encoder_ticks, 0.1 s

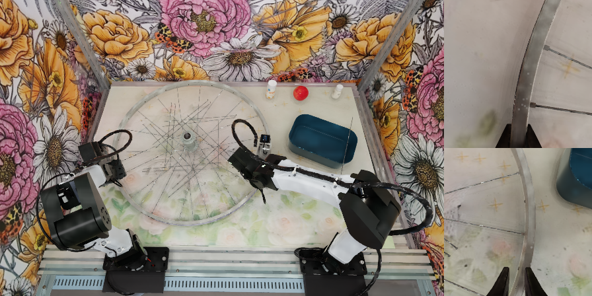R joints 51 96 61 -38 34 54, 291 -95 101, 59 -17 -79, -17 -98 8, 17. L joints 26 88 36 -11 6 0, 296 435 25, 46 12 -88, 41 -91 9, 13. Camera -124 29 928, 51 1 -86, 2 -100 -1
2630,3136,2746,1612,2437,2664,17,2345,3051,2462,1928,2112,2046,13

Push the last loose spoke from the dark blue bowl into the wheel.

2571,3063,2694,1640,2400,2610,17,2345,3051,2462,1928,2112,2046,8
